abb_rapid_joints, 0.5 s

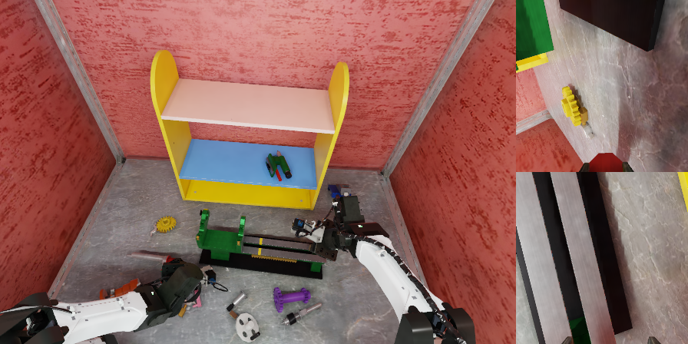R joints 8 84 59 -40 -18 -64, 330 -205 134, 36 36 -86, 92 -29 26, 46. L joints -45 76 21 2 -45 55, 267 203 63, 79 19 -58, -59 2 -81, 20. Camera -60 -33 882, 66 0 -75, 4 -100 3
T_ROB_R: MoveAbsJ [7.9,84.1,59.1,-39.6,-18.5,-64.0], vmax, fine, tool0;
T_ROB_R: g_MoveTo 45.7;
T_ROB_L: MoveAbsJ [-45.2,76.5,20.7,2.1,-44.7,55.4], vmax, fine, tool0;
T_ROB_L: g_MoveTo 19.5;

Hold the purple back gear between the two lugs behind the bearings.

T_ROB_R: MoveAbsJ [8.2,85.4,66.3,-69.0,-25.0,-81.2], vmax, fine, tool0;
T_ROB_R: g_MoveTo 45.2;
T_ROB_L: MoveAbsJ [-45.2,76.5,20.7,2.2,-44.7,55.4], vmax, fine, tool0;
T_ROB_L: g_MoveTo 0.0;
